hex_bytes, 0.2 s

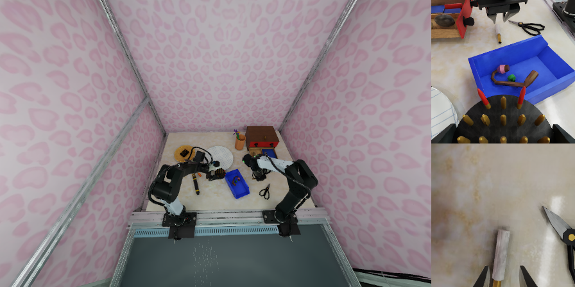R 322 839 390, 44 89 8, 20 -1 -98, 26. L 26 783 391, 89 45 -5, -6 0 -100, 76. Camera 887, 0 77 64, 100 1 0

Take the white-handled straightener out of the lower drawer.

7FF7FB7FD800800800B60800800800800800800505
